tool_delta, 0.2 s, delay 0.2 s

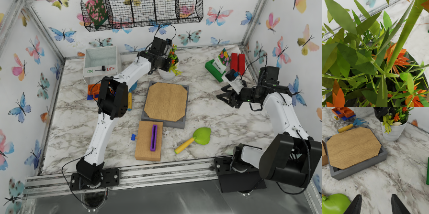R 243 672 459, -66 58 48, 59 1 81, 44. L 10 758 718, 33 73 60, 87 0 -49, 42. Camera 860, -2 86 51, 100 3 0

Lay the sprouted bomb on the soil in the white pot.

R500500500500500500501 L518500441499498501499
